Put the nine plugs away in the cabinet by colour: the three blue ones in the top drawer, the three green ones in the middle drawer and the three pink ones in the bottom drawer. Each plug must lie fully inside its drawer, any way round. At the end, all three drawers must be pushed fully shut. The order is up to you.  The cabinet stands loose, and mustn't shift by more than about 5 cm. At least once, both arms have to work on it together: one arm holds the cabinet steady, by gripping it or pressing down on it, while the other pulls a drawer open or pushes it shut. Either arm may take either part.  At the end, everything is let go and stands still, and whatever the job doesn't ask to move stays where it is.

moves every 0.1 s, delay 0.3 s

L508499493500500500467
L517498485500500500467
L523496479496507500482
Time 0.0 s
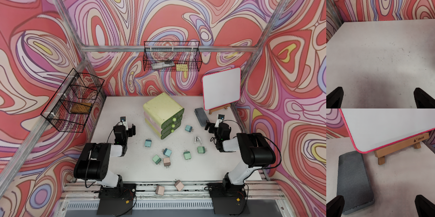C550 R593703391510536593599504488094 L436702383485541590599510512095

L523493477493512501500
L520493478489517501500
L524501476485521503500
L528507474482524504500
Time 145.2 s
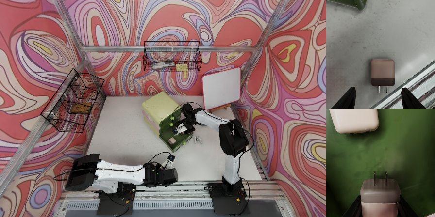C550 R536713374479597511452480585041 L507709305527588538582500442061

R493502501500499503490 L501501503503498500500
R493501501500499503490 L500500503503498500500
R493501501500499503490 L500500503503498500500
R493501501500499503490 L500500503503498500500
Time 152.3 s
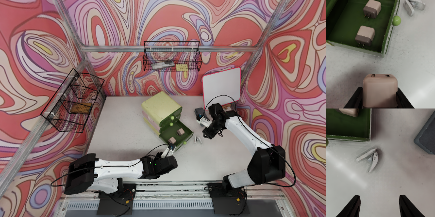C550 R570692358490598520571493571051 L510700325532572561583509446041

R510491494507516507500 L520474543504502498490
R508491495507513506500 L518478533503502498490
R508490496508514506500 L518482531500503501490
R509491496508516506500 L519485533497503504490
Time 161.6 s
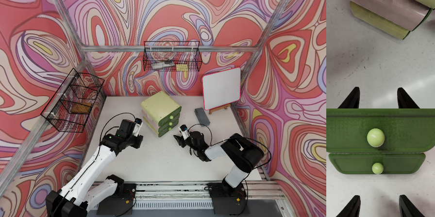C550 R524705367440538570576500565051 L466682346520584551593501462050

R505498493
R503500494
R503501495
R502500495
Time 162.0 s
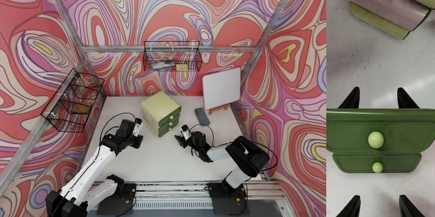C550 R525703365440538571576500565051 L466682346520584551593501462050

R502499495
R502499496
R501499497
hold
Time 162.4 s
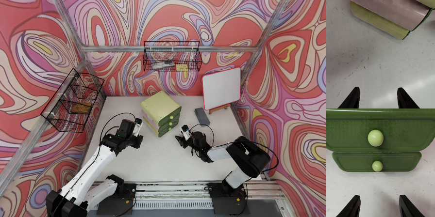C550 R526704365440539570576500565051 L466682346520584550593501462050

hold
hold
hold
hold
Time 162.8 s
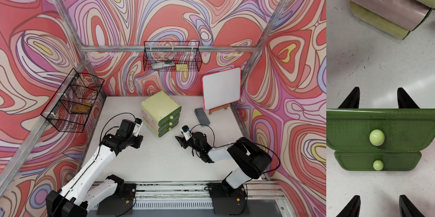C550 R526703364440539570576500566051 L466682346520584550593501462050

hold
hold
hold
hold
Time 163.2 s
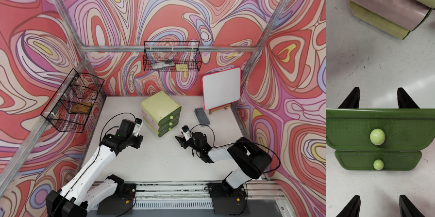C550 R526703364440539570575500566051 L466682346520584550593501462050

hold
hold
hold
hold
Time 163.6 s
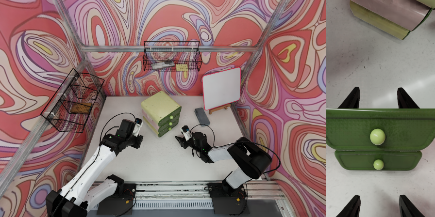C550 R526703364440539570575500566051 L466682346520584550593501462050

hold
hold
hold
hold
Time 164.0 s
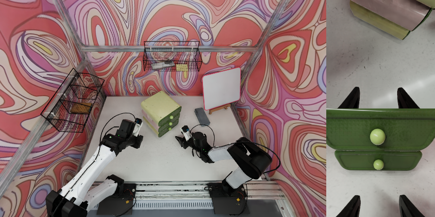C550 R526703364440539570575500566051 L466682346520584550593501462050

done
